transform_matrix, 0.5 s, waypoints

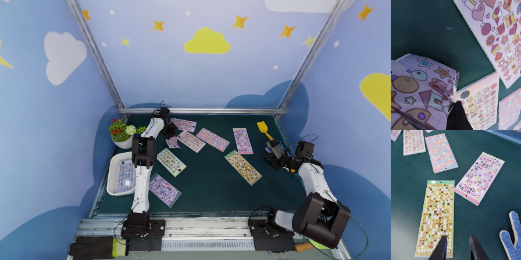R 304 -322 151, 61 44 -66, 58 -82 -1, 28. L 541 195 32, 24 -32 -92, 54 -74 40, 0. Camera -123 65 893, 64 -1 -77, 0 -100 1
right matrix: 0.546 0.577 0.608 0.304 0.375 -0.817 0.438 -0.322 0.750 -0.011 -0.662 0.151; gripper: 0.028
left matrix: 0.805 0.543 0.240 0.541 0.593 -0.737 -0.323 0.195 0.002 0.402 -0.915 0.032; gripper: 0.000

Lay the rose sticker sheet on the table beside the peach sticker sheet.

right matrix: 0.545 0.576 0.609 0.304 0.375 -0.817 0.437 -0.322 0.750 -0.010 -0.662 0.151
left matrix: 0.805 0.551 0.222 0.538 0.594 -0.738 -0.320 0.193 -0.012 0.389 -0.921 0.022
